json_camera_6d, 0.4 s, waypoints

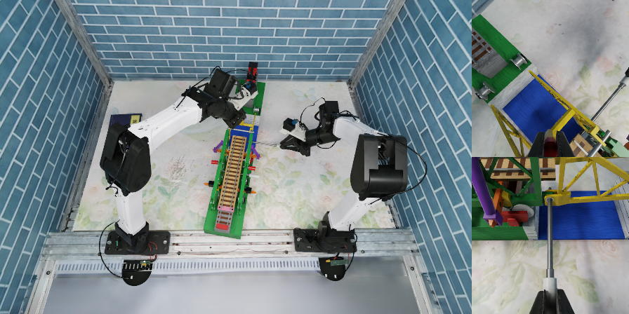R 174 -43 929, -78 19 60, 17 -85 50, 11. L 21 -142 887, 52 4 85, 57 72 -38, 12. Camera 890, 2 -49 -87
{"right": {"position": [0.174, -0.043, 0.929], "rotation": [-0.606, -0.490, -0.627, 0.175, -0.850, 0.496], "gripper": 0.011}, "left": {"position": [0.021, -0.142, 0.887], "rotation": [0.630, -0.690, -0.356, 0.574, 0.723, -0.385], "gripper": 0.012}}

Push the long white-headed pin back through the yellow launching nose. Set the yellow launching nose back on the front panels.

{"right": {"position": [0.151, -0.049, 0.931], "rotation": [-0.604, -0.486, -0.631, 0.173, -0.854, 0.491], "gripper": 0.000}, "left": {"position": [0.021, -0.142, 0.887], "rotation": [0.631, -0.689, -0.358, 0.573, 0.724, -0.384], "gripper": 0.000}}
